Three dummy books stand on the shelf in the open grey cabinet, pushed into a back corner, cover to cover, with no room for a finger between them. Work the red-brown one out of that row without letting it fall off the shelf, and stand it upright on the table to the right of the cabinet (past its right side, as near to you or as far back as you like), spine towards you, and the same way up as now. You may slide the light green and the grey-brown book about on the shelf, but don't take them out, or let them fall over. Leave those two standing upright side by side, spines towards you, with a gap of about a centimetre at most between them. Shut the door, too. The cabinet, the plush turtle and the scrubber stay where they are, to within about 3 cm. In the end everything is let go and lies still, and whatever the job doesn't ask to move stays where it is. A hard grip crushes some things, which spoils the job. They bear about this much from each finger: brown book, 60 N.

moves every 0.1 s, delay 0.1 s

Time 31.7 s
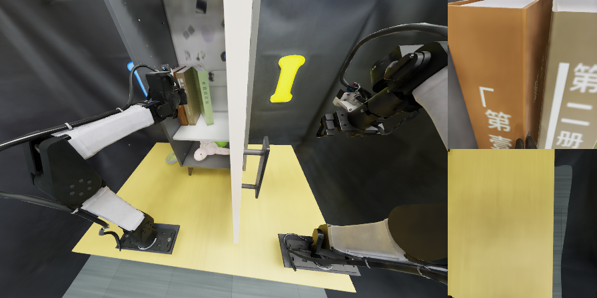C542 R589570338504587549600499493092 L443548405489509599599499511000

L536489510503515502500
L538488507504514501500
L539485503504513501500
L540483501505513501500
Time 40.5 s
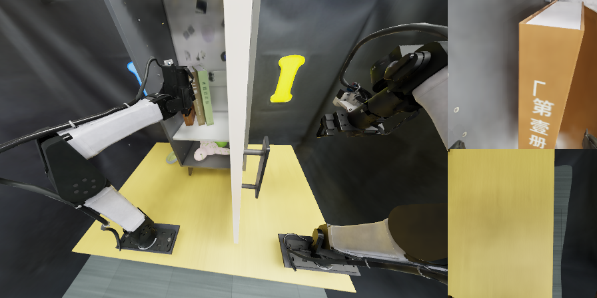C542 R589570338504587549600499493092 L446544396465508593594496535076

L500501498504522507494
L501502500504522507494
L501504499502516506500
L500504497500509504500
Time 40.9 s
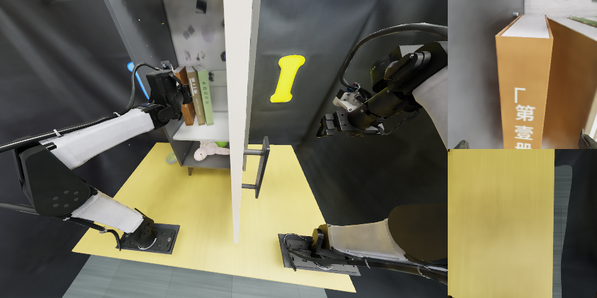C542 R589570338504587549600499493092 L447543397486501599599498514071

L498503495499504503500
L493502495
L490502494
L489502494
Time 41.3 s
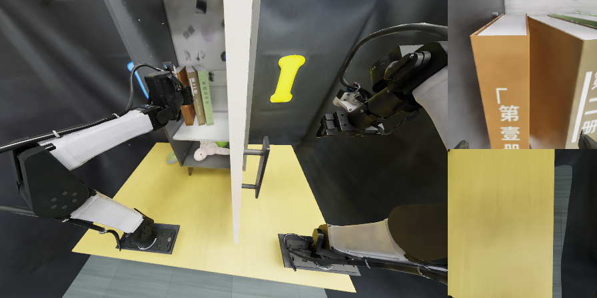C542 R589570338504587549600499493092 L449544397491501600600500509071

L490501495
L493501497
L496502499
L497503500
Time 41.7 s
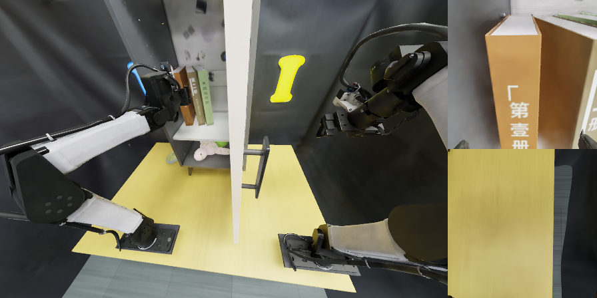C542 R589570338504587549600499493092 L447543396490501600600500510071

L498502500
L499502500
hold
hold
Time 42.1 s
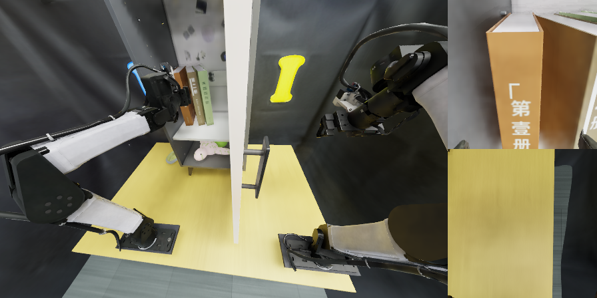C542 R589570338504587549600499493092 L447544396490501599599501510071

L497500511500501500500
L495500521500503500500
L497500529500503500495
L504499533500504499495
L508496531501504499495
